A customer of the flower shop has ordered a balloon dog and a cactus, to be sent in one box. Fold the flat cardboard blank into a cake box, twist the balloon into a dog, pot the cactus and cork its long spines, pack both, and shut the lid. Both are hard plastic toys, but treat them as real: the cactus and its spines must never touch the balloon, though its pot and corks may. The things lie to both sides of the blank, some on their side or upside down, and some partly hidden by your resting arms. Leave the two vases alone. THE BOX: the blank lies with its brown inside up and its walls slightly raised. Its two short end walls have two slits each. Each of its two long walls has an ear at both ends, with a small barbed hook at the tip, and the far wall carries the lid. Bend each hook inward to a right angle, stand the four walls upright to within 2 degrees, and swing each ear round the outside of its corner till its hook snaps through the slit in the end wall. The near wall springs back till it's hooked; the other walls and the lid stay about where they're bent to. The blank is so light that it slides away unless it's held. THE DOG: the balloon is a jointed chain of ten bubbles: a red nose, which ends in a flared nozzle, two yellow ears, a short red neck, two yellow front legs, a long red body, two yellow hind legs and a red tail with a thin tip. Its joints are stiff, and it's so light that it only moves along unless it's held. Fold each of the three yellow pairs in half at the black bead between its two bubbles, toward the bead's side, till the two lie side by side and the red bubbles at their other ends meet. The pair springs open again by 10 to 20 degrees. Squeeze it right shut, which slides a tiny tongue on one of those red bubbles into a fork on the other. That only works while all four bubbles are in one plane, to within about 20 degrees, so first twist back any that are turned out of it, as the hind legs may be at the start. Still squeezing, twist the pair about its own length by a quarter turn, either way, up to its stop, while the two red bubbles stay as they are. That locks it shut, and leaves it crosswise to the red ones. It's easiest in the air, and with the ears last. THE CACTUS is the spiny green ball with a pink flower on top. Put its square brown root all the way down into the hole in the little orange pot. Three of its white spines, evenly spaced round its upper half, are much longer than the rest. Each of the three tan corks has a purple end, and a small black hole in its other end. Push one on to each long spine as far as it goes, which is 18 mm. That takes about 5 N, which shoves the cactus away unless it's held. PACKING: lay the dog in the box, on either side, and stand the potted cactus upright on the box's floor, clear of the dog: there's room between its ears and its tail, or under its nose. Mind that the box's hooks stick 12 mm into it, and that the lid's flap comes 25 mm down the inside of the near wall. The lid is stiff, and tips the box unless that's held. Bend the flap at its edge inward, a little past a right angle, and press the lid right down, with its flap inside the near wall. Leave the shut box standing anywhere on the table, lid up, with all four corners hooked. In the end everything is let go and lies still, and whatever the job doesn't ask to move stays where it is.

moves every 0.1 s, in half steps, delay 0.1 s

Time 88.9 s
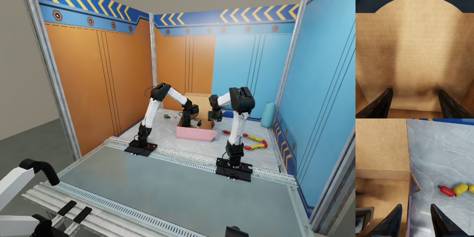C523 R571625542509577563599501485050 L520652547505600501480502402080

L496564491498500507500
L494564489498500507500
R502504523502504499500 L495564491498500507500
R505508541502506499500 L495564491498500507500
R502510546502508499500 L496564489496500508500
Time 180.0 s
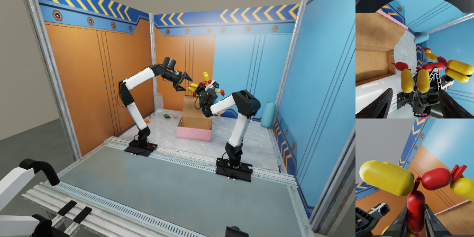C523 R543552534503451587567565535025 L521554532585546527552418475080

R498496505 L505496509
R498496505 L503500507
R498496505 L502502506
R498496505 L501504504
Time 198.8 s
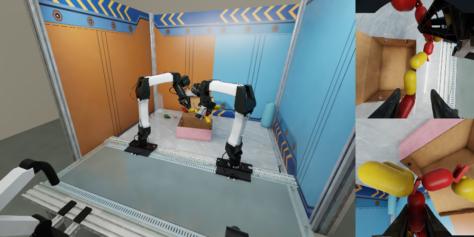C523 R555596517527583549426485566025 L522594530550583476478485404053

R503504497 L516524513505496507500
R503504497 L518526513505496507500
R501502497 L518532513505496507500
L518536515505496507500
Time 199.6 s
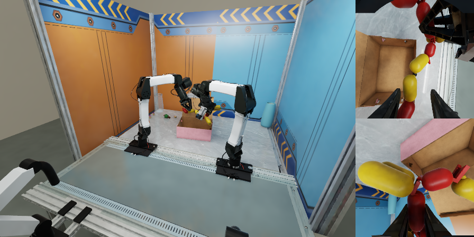C523 R556597516528583548426487566025 L524597529549584476479484403053

L508518516504498505500
L508518516505498507500
L508520516505498507500
L508518516505498507500
L508518516505498507500
L508518516505498507500
L508518516505498507500
L508518516504498505500
L507514514506498504500
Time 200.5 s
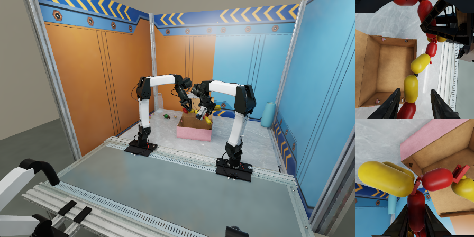C523 R556597516528583548426487566025 L524598529548584476480484403053

L506506511
L505500509
L505500507
L505500507
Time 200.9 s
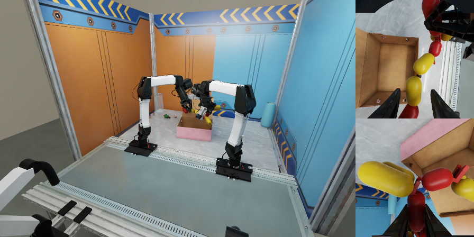C523 R556597516528583548426487566025 L525599530547585477480484403053

L505500507
L505500507
L505500507
L504500505
L503500503
hold
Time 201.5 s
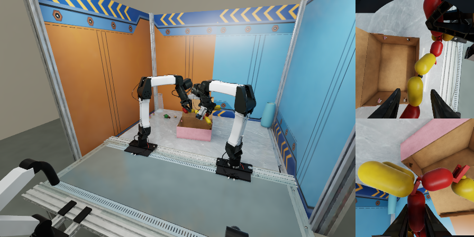C523 R556597516528583548426487566025 L525599531547585478481486403053

hold
hold
L503500501500500500460
L503500501498500501460
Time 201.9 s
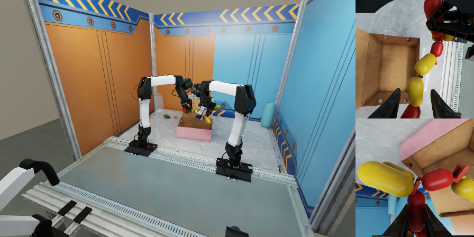C523 R556597516528583548426487566025 L525599531547585478481486403043

L503500501498500501480
L500500500500500500489
L500500500500500500489
L500500500498500501489
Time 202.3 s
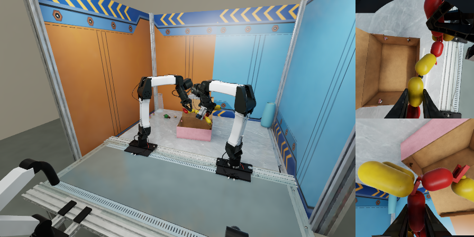C523 R556597516528583548426487566025 L525599531547585478481486403025

R498500501501504504490 L501498502494488489490
R498500501502508506490 L503498503489478481490
R498500501504512509490 L503496503483468472490
R493498505507516514490 L504490505484462468490
R492498507510518515490 L505486509481460467490
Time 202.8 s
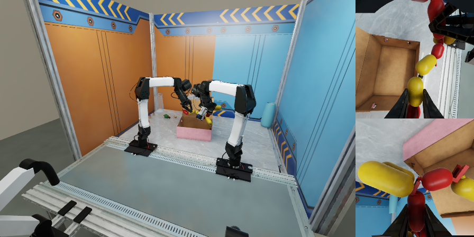C523 R557597515529583547426488567025 L526601530556580478487482402025

R492498507511520517490 L509484512481460467490
R494498507511522517490 L511484513481460467490
R494498507511522517490 L513482512482458464490
R494498507511522519490 L516480513482458464490
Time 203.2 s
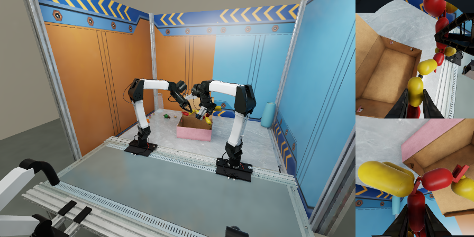C523 R557597515529583547431485571025 L526601529570569483503473404025

R493498509511524519490 L516478515484458463490
R493498509511524519490 L518478515484458463490
R493498509511522519490 L519476516484456463490
R493498509511522519490 L520476518484456463490
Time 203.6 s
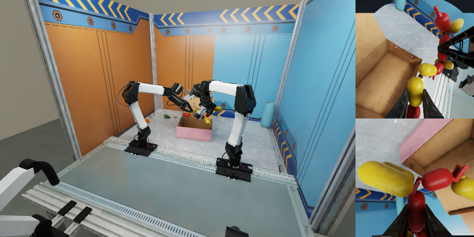C523 R557597515529583547437480575025 L527601529582556491516462409025

R491498510511522519490 L520474520484454463490
R491496510514522520490 L520472520486454463490
R489496511514522520490 L521470522485454461490
R486496514514522520490 L521468522485454461490
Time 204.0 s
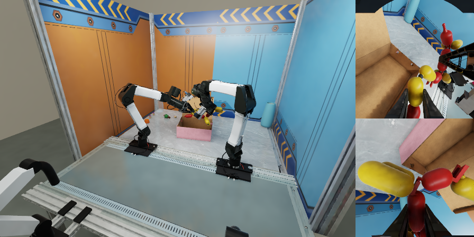C523 R557597514530583546444477579025 L529601529590544503527450418025

R486496514515522522490 L519466523487454460490
R484498515512516521490 L512466521493464469490
R482498515511512519490 L505468519497476475490
R480498514511508517490 L501470519502484482490
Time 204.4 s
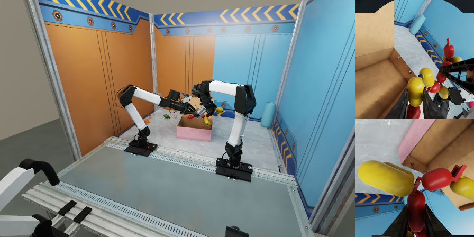C523 R558597514531583546451473583025 L532601529593534516534441427025

R480498514507504514490 L499472515503490486490
R481498511507502512490 L498474511504492488490
R483498511507502512490 L497476510505494490490
R485500510506502511490 L497476510505494490490
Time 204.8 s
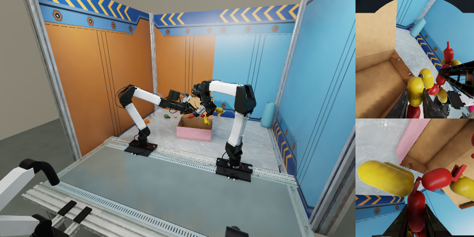C523 R558597515531583547453471583025 L533600530593532518535440429025

R485500510504502511490 L497476510505494490490
R485500510504502511490 L497476510505494490490
R485500510504502511490 L497476510505494490490
R482500509504502511490 L497476510505494490490
R482500509504502511490 L497478510505494490490
R486500507504502509490 L498480507505496490490
R489500504503500507490 L500482504504498492490
R489502504501500508490 L501484502504500494490
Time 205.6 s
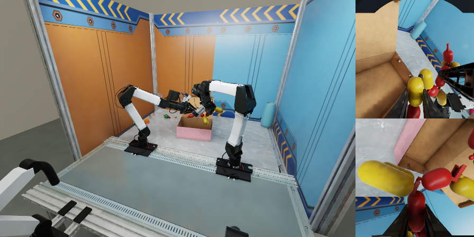C523 R557597516530583548454468583025 L533600531593531521536439429025

R491502504501500508490 L501484502504500494490
R490502502501500508490 L501484502504500494490
R488502502501500508490 L501484502502500495490
R488502502500500506490 L501484502502500495490
R490502502500500506490 L500484500502500495490
R490502502500500506490 L500484500504500494490
R490502502500500506490 L500484500504500494490
R490502502500500506490 L500486500504500494490
R490502502500500506490 L500486500502500495490
R490502502500500506490 L500486500502500495490
R494500500500500504490 L500490500
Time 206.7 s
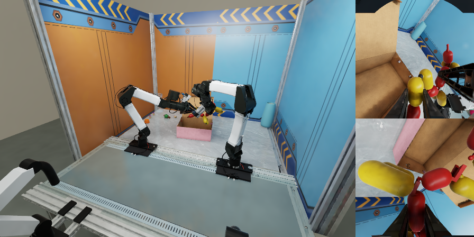C523 R557597516530582548454468583025 L532599531593530521536439429025

R500500500500500500490 L501496502502500499490
L500496500502500499520
L500496500502500499520
L502496499502500499515
L501496497
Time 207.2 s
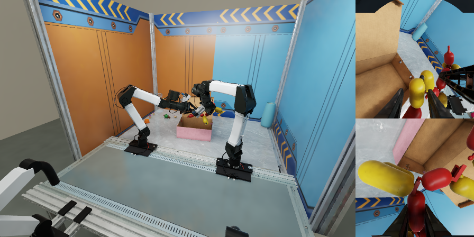C523 R557597516529583548455467583025 L532599532593530523537439430043

L502496495
L502496495
L474486486
L444478481
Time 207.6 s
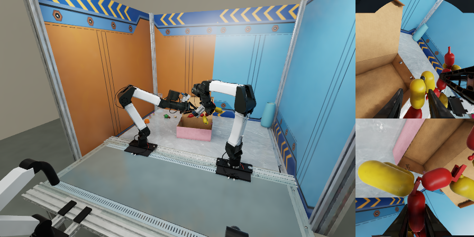C523 R557597516529583548455467583025 L532599532592530524538439430044

L417472473
L408480471500508504500
R494488472503476490490 L438502461476510522536
R485478444508450482490 L473524450450512538536
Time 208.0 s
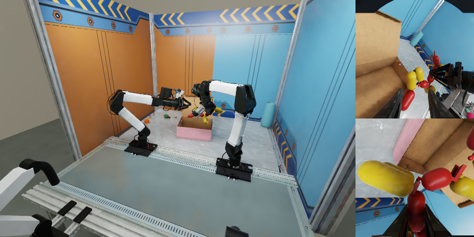C523 R557597516529583549454467583025 L520589530594523526535438429053

R482470419512430474490 L496526444432512547518
R487464413512424470490 L500516438423510546500
R489466421515424467490 L494518434419508547500
R488474423513424461490 L489522431416508549500
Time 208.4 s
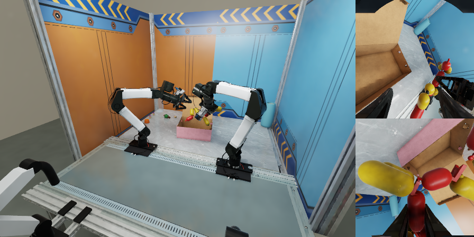C523 R552591502514577562427466559025 L520587525589542516544428447080

R500490449508448465490 L484522429414508549500
R509498479505472473490 L482518423414508549500
R515508501502492478490 L479514420411508548500
R512512504500498483490 L479508420411508548500
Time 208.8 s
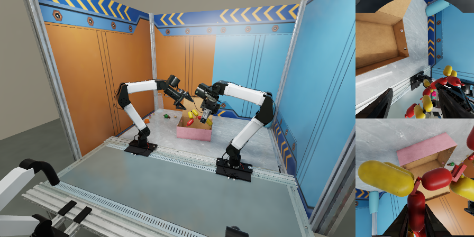C523 R550588494503573568410472534025 L521586519579561497558423475080

R510510505500500487490 L476504419411508548500
R510510503500500487490 L475500417409508549500
R508510504500500489490 L473496416409508547500
R508510504500500489490 L471490417407506548500
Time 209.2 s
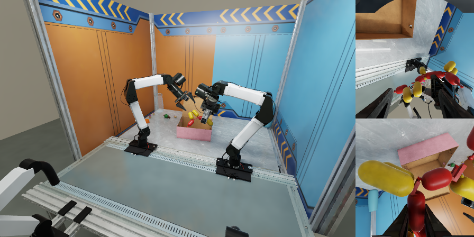C523 R551588494504573568410473533025 L522584511567569471572431501080

R508510504500500489490 L490514416429506537500
R508510504500500489490 L510536413450504525500
R508510504500500489490 L508534431466504517500
R508510504500500489490 L501522452476504511500
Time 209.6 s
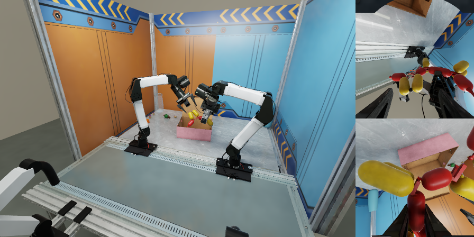C523 R551588494504573568409474533025 L524587502556568453582445517080

R508508504501500491490 L496498478482502504500
R505506502500502494490 L493498486484502504500
R503504503 L487500483485504506500
L485502482486504507500
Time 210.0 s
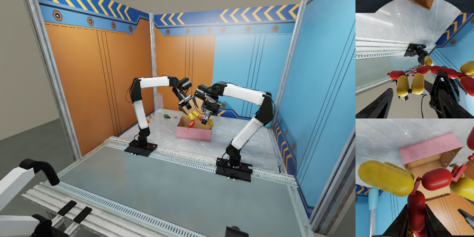C523 R551589494506573569409477533025 L526588499556567451582446519080

L485502482486504507500
L482502481486504507500
L482502481486504507500
L482502481486506507500
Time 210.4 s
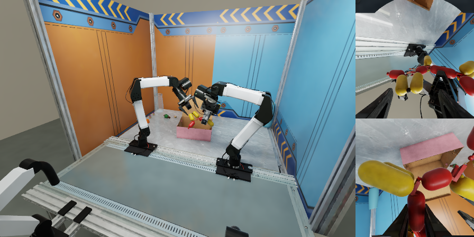C523 R551589494507573568408477533025 L526588500556567451582446520080

L482502481486506507500
L482502481486506507500
L482502481486506507500
L482502481486506507500
L482502481486506507500
L482502481486506507500
L482502481486506507500
L483504483488504507500
L487504488489504506500
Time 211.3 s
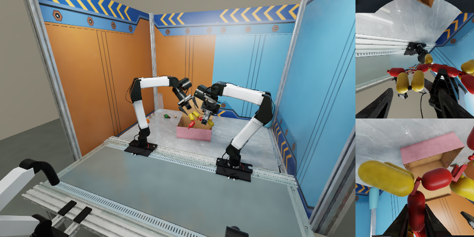C523 R551589494507573568408478534025 L525588498555566449582447520080

L491504493493502505500
L494502496
L495504498
L495504498
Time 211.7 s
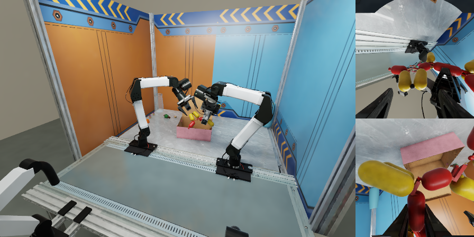C523 R551589494507573568408478534025 L524588498554565447583449521080

L495504498
L495504498
L505518490491498510500
L511528485484496515500
L516534481481494518500
L521532482486494514500
L523526481490496508500
L522520483495498504500
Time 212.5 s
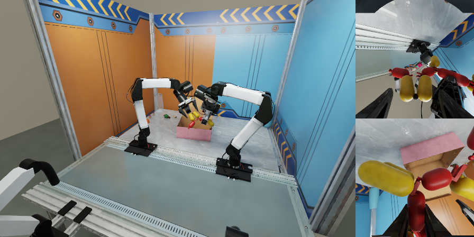C523 R551589494507573568408478534025 L525592496551565444586456527080

L520518486
L519518489
L516518492
L514514497
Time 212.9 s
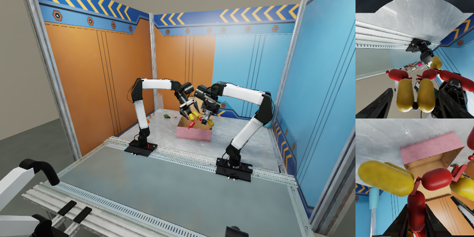C523 R551589494507573568409478534025 L527594493551564443586457528080

L510512498
L511512500503496497460
L511510500505496490460
L511506502506496483460
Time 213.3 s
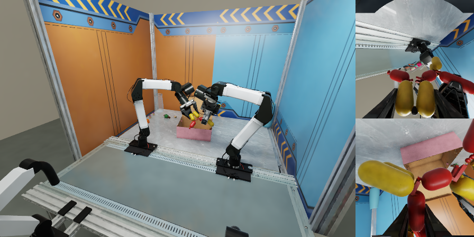C523 R552589494508573568409478534025 L528594493553563443585455528058

R496496500 L504506500507494485460
R497494499 L505502502508492482460
R497494499 L506498504509492479460
R498494501503502507490 L507496508510492486490
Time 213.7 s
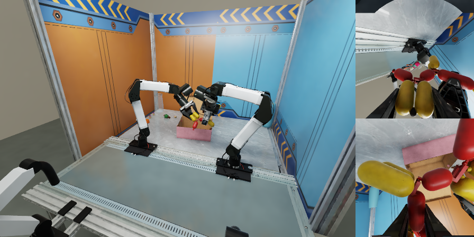C523 R552590494509573568408480534025 L529595493559559445580446528054

R500494500 L504502505507494495460
R502494499 L507502506506494498460
R502494499 L507502508506494498460
R502494499 L507500508504492494490
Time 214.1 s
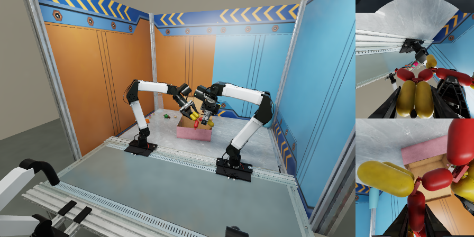C523 R551590494508573568408479534025 L529595493561557446577443528052

R500494500 L507498508505488490490
R500494500 L507498508505488492490
R500494500 L507496508504490494490
R501494502503504507490 L506496511505492496490
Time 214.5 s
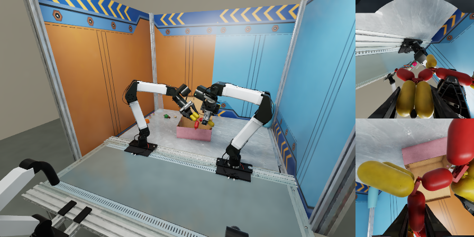C523 R551590494508573568407481532025 L529596492564555446576442529052

R500494500503504507490 L506494511505494496490
R500494500503504507490 L505494509507494495490
R501494502503504507490 L505494509507494495490
R501494502503504507490 L505494509507494495490
R500494500503504507490 L505494509507494495490
R500494500503504507490 L505494509507494495490
R501494502503504507490 L505496509505494496490
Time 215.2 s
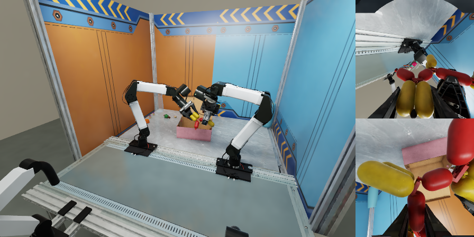C523 R551590494508573568407481532025 L529596492564555447575442530052

R501494502503504507490 L505496509505496496490
R503494501503506507490 L505496509505496496490
R502494499503506507490 L505496509505496496490
R502494499503506507490 L505496509505496496490
R503494501503506507490 L505496509503496497490
R503494501503506507490 L507496508503496497490
R503494501503506507490 L505496509
R503494501503506507490 L505496509
R503494501503506507490 L505496509
R502494499503506507490 L505496509
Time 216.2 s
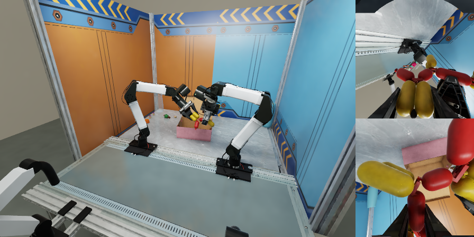C523 R551590494508573568407481531025 L529596492565555448575441530052

R502494499503506507490 L505496509
R502496499503506507490 L505496509
R500496500502504506490 L505496509
R500496500502504506490 L505498507
R500496500502504506490 L505498507
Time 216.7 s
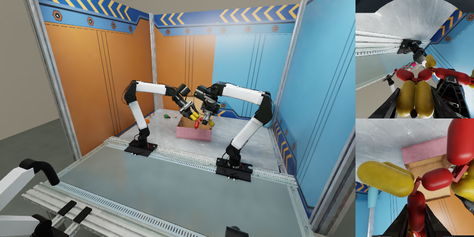C523 R552589494508573568407481532025 L529595492565555448574440530052

R500496500500504506490 L504498505
R500498500500504506490 L504498505528518479490
R498498501500504506490 L504498505554538461490
R498498501500504506490 L504498505575556444490
R497498499500504506490 L503496503584566434490
R497498499500504506490 L503496501591572430490
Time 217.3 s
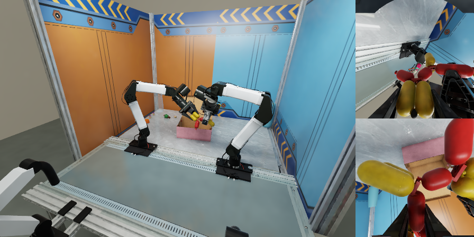C523 R552589494508573568407481532025 L529596493566556450566425505052

R497498499500502506490 L503496501593576429490
R496498500500502506490 L500496500595576428490
R496498500500502506490 L499496498594578426490
R495498498 L499496498594578426490
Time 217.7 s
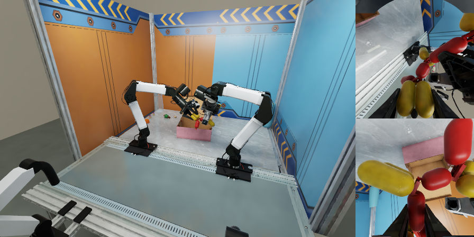C523 R552589494509573568408480533025 L529596494567556451533418453052

R493498498 L499496496594580426490
R493498498 L499498496570560446490
R493498498 L498498494542540465490
R493498498 L498498494523524481490
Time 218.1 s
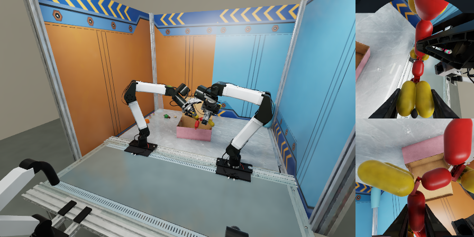C523 R552589494509573568409478535025 L530596494568555452492440420051

R493498498 L498500494511516489490
R493498498 L497500493506512493490
R494498500 L497500493503510497490
R494498500 L497500493501510497518
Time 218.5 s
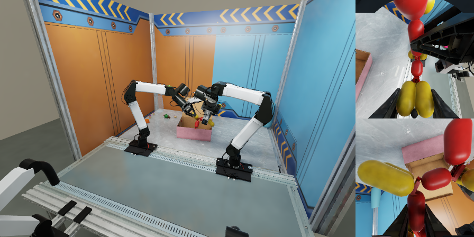C523 R552589494509573568409478535025 L530596495569554452484446417051

R494498500 L497500493501508497518
R494500500 L497502493499508498516
R494502500 L497502493499508498500
R494504500499494496490 L496500491499508498500
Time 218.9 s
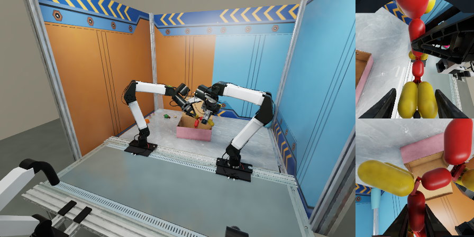C523 R552589494508572569410476536025 L530596495569554452484447417068

R496504500498494494490 L496500491499508498500
R496504500498494494490 L479486501497508499500
R497506499495494493490 L461470515497508499500
R497506499495494493490 L443458524498510501500
